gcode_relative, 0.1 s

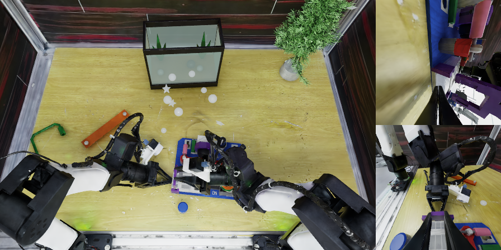R 192 12 109, 9 96 -27, 100 -10 0, 23. L 193 48 26, -9 -84 -53, -5 -53 85, 0. Camera 4 -5 857, 42 -1 -91, 0 -100 1

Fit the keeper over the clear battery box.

T1 G91 G1 X0.0 Y-0.4 Z0.4 A0.0 B0.0 C0.0 S12.2
